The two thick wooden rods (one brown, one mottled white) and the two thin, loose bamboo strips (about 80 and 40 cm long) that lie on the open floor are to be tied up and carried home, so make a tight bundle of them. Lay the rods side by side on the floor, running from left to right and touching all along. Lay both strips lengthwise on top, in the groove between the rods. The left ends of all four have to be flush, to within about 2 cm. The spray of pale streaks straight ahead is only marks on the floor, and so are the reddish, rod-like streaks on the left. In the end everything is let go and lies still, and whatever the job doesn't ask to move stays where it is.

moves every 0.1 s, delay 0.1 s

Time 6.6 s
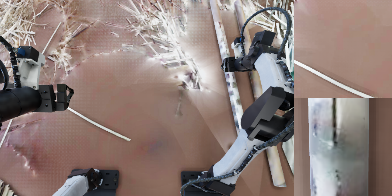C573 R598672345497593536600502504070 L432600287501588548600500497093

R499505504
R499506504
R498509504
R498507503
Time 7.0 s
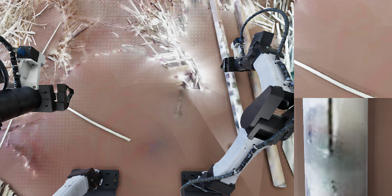C573 R598674346497593536600501504070 L432600287501588548600500497093

R498504503
R498501502
R498499502
R497500501
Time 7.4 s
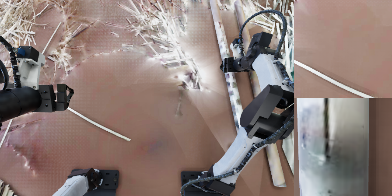C573 R598675346497593536600501504070 L432600287501588548600500497093

R497500501
R497500501
R497500501
R498500501
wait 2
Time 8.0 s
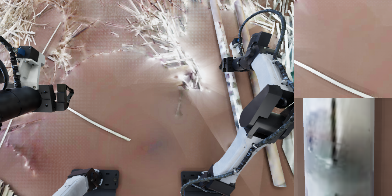C573 R598675347497593536600502504070 L432600287501588548600500497093

hold
hold
R501501499499500499460
R501501499499500499460
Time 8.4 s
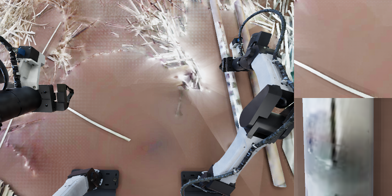C573 R598675347497593537600501504061 L432600287501588548600500497093

R500501499499500500476
R501501498499500500489
R501501498499500500489
R501501498499500500489
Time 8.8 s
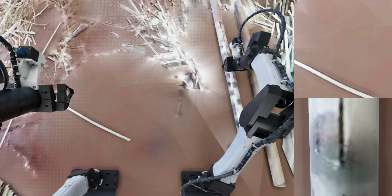C573 R597675347497593537600502504040 L432600287501588548600500497093

R500498498
R500495498
R496487496499498500490
R492480495
R484473493500495500490
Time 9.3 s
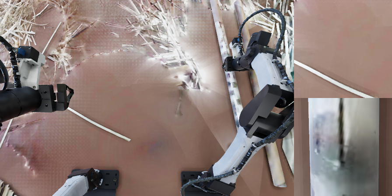C573 R597675347497593536600502504040 L432600287501588548600500497093

R477466491500493500490
R471462490501491500490
R467457488502489500490
R472457490503490499490
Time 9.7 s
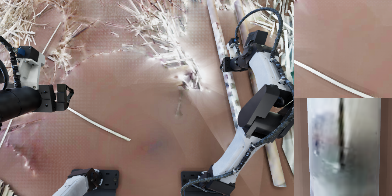C573 R593674345496595532600502507039 L432600287501588548600500497093

R479457493505491499490
R488460498507494499490
R495463501508496499490
R497463502508497499490
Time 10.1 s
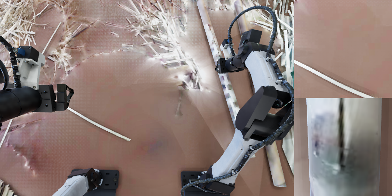C573 R587672342494596528599503513040 L432600287501588548600500497093

R497464503508497499490
R497464503508497499490
R497464503508497499490
R498465504508497499490
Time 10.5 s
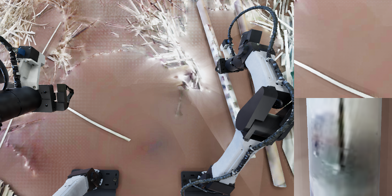C573 R587672341494596528599503513040 L432600287501588548600500497093

R498468507509498500490
R499474509508498500490
R499484508506499500490
R499495507504500501490
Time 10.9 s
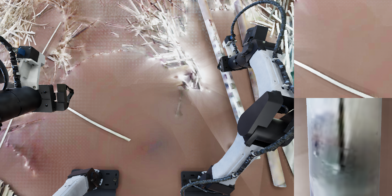C573 R586664341494594532599501516040 L432600287501588548600500497093

R500501506
R501502504
R501502503
R501503502
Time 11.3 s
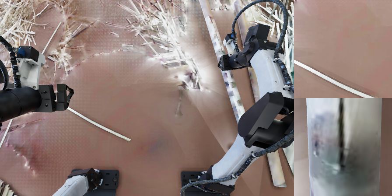C573 R586663343493594535599501516040 L432600287501588548600500497093

R501503501
R501503500
R501503500
R500504499
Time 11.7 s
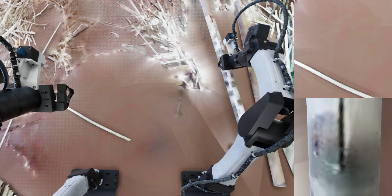C573 R586662343493593536599501516040 L432600287501588548600500497093

R500504499
R501503499
R500503499
R500503499
R495503498499498500490
R491503496499497500490
R478503492498493500490
R467501489498489499490
R456496487499485499490
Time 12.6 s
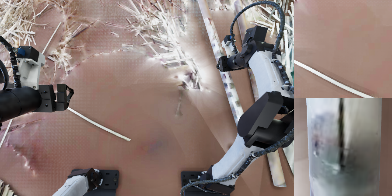C573 R584666341492594533599502517040 L432600287501588548600500497093

R452488487501483498490
R453480488503482498490
R456477490505482498490
R457479490505482499490
